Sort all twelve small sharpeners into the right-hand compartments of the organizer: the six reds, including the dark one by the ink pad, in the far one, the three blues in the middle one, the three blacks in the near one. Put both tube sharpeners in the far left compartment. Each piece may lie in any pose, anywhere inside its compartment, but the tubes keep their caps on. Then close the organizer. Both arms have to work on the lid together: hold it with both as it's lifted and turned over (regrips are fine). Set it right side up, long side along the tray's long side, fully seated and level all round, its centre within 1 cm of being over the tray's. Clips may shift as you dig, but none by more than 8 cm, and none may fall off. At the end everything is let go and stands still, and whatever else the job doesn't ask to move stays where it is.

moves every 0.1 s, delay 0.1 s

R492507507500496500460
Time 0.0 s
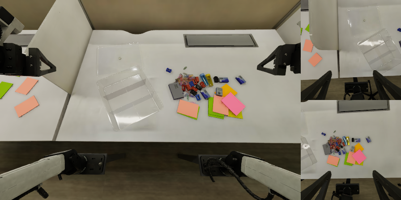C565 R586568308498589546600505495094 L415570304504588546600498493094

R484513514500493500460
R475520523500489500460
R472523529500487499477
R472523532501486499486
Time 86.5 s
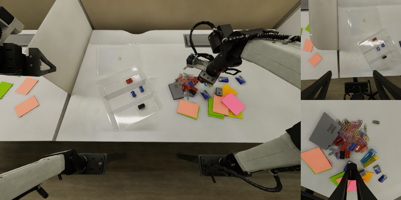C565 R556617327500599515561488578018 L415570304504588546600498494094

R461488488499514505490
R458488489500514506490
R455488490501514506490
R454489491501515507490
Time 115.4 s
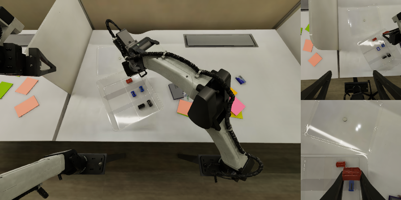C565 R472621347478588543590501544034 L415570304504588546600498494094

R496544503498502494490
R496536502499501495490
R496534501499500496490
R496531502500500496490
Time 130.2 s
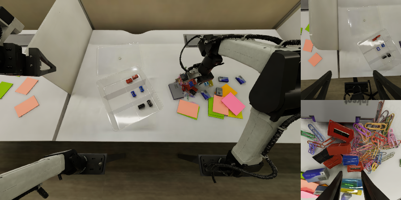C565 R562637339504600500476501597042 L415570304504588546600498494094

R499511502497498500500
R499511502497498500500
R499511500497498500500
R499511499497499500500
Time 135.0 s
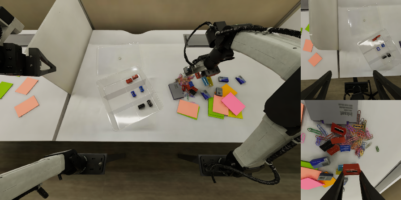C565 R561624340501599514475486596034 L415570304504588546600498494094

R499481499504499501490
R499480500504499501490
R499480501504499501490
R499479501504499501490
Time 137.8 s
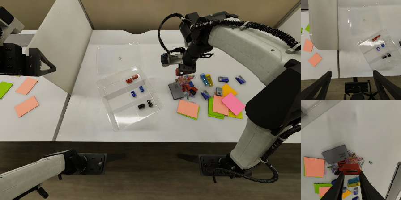C565 R531615338490599512511489599034 L415570304504588546600498494094

R461495504500518511490
R456495505501519511490
R452494508501520513490
R457493512502518512490
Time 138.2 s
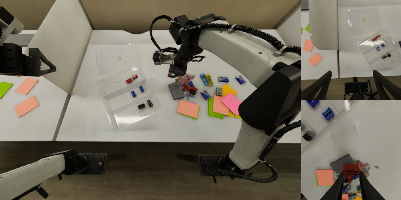C565 R521616335486599510527494596034 L415570304504588546600498494094

R452493513503519513490
R449492513504521514490
R455491513504518512490
R450491513504519513490
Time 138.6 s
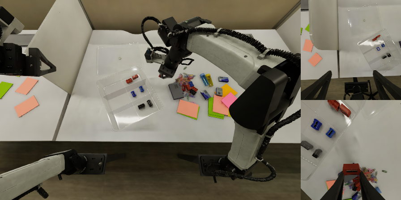C565 R510616335482598511543498590034 L415570304504588546600498494094

R448491515504520514490
R455491515505518513490
R451491514505519514490
R448490514504520514490
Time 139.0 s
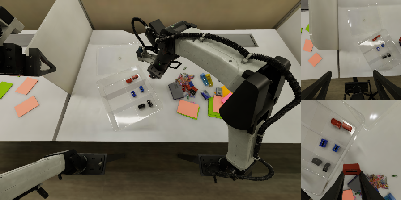C565 R498617335478597513557502582034 L415570304504588546600498494094

R453489516505518513490
R451490515505519513490
R450491514505520513490
R455490516506518512490
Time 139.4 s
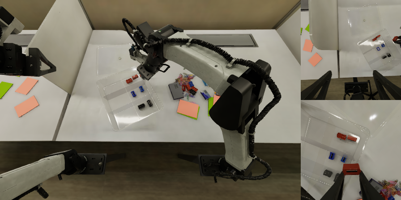C565 R486617334473595516568508572034 L415570304504588546600498494094

R452493515506517512490
R451496515505518511490
R455496517506516510490
R461508515504514507490
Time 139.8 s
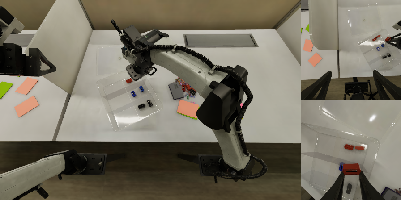C565 R474618335468593519577513562034 L415570304504588546600498494094

R468519511502512504490
R476517512503510502490
R485522509501508500490
R491521507501506498490
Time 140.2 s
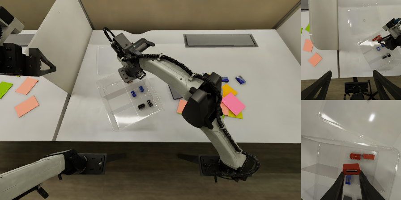C565 R465626336468592521582516556034 L415570304504588546600498494094

R493519507501504498490
R494513507502503499490
R495511506502503499490
R495509506503503499490
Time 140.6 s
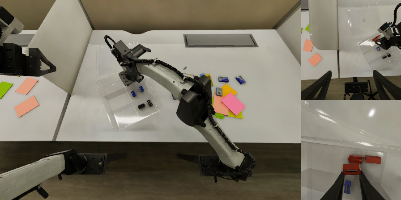C565 R465633336471594518583515553033 L415570304504588546600498494094

R494509506503502499490
R494507506503502500490
R494498506504502501490
R494489506505502502490
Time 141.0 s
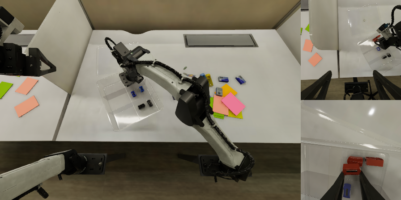C565 R465635337472594518584515553033 L415570304504588546600498494094

R494490506505502502490
R494490506505502502490
R494490506505502502490
R494490506505502502490
R494490506505502502490
R494490505505502502490
R494490505504501502490
R494491505504501502490
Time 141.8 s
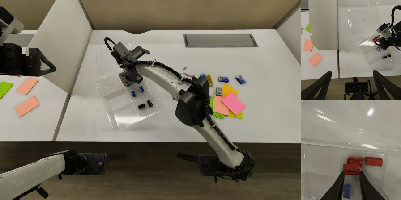C565 R465635337473594519584514552033 L415570304504588546600498494094

R495491505503500503490
R495491506503500503490
R495491505503500503490
R495491505503500503490
R495491505503500503490
R495491505503500503490
R495491505503500503490
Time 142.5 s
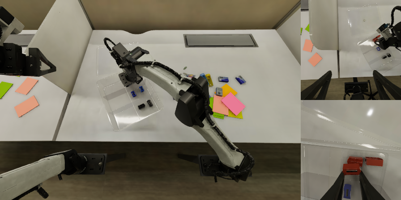C565 R464635337473594520584513552033 L415570304504588546600498494094

R496491505503500502490
R497492504502500502490
R498493503
R497493503
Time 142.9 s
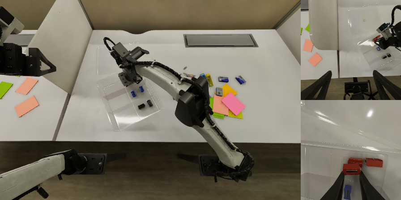C565 R464635337472594521584513552033 L415570304504588546600498494094

R497493503
R498493503
R498493503
R497493503
R498493503
R498493503
R498493503
R498493503
R497493503502500502514
R498493503502500502509
R498493503502500501505
R499494501
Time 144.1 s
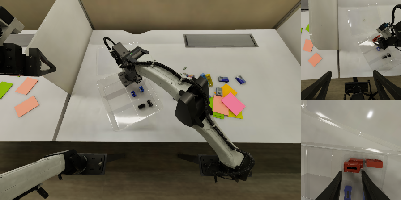C565 R463634338472593521584514552043 L415570304504588546600498494094

R500494501
R499494501
R499494501
R499484501502500502500
R499474501503500503500
R499456501505500505500
R499438501507500508500
R507429500507501508490
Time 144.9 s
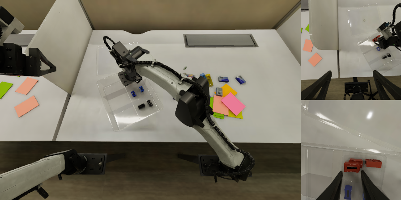C565 R463632338471593523584514552042 L415570304504588546600498494094

R516429499507501506490
R532451497502502501495
R544475498499502496500
R545494500497502494500
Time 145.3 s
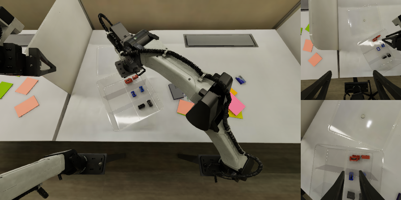C565 R466612337464589529583516553033 L415570304504588546600498494094

R548502503496502493500
R548500502497502493500
R549496500497501494500
R550493500498500494500
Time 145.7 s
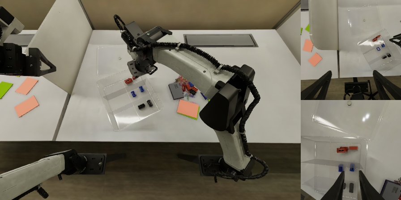C565 R480615337473593525587513548033 L415570304504588546600498494094

R550491501499500495500
R550494500498500495500
R550497498498500495500
R550498499498500495500
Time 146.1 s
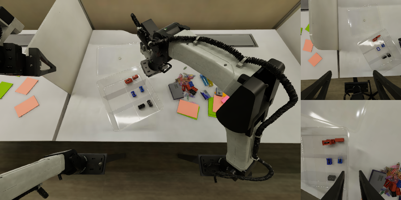C565 R495615337479595522589509545033 L415570304504588546600498494094

R549498498498500495500
R548497500498500495500
R549497499498499496500
R550498497498499495500
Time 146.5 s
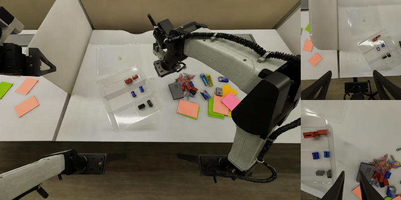C565 R510616338484597519590506542033 L415570304504588546600498494094

R551500496498499495500
R549499496498499496500
R549500497498499496500
R534498498499499497500
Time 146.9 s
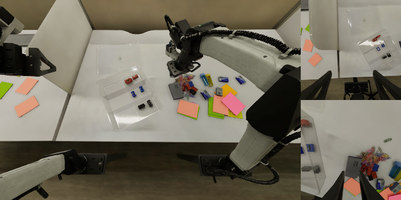C565 R525618337489598517592504540033 L415570304504588546600498494094

R533499497499499498500
R537500496498499497500
R542502494497499497500
R546507496496500497500
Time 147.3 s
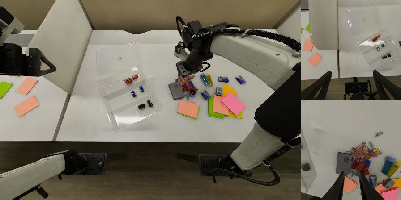C565 R536619338492599515592502538033 L415570304504588546600498494094

R543512495494500497500
R532511495495498497500
R521515494494497498500
R515519493493497498500
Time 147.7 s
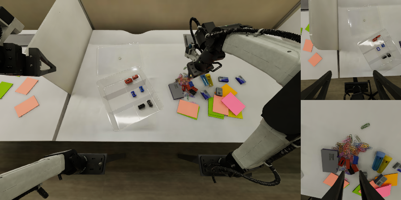C565 R548622338495599512594501535033 L415570304504588546600498494094

R513523493492497498500
R511525494491497498500
R511526494491498498500
R510526493491499498500
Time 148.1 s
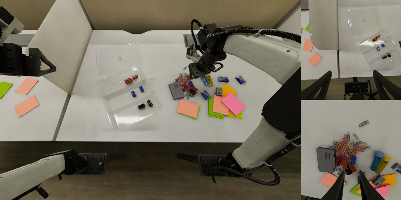C565 R550624338495599510593501537033 L415570304504588546600498494094

R509523494492499498500
R509522494492499499500
R509523494491499498500
R510523493491499498500
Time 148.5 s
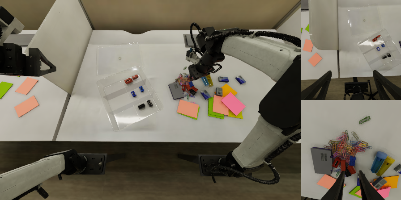C565 R552627338496600507593501537033 L415570304504588546600498494094

R508520494492499499500
R507515494493499499500
R506512494494499499500
R506512494494499499500
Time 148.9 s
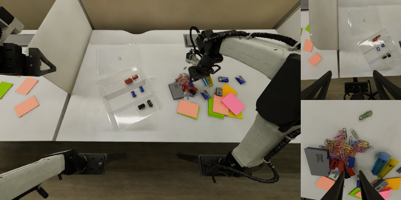C565 R552630338497600505593501537033 L415570304504588546600498494094

R505512494494499499500
R505512494494499499500
R506512494495499499500
R506512494495499499500
R506512494494499499500
R506512494494499499500
R506512493494499499500
R506512493494499499500
R506512493494499499500
R506512493494499499500
R507516492493499499500
R507518491493500499500
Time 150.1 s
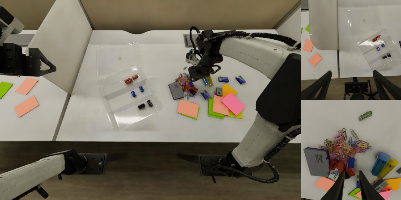C565 R553630338497600504593501537033 L415570304504588546600498494094

R506517491494501499500
R505515491494501500500
R504512492495501500500
R503506494497501500500
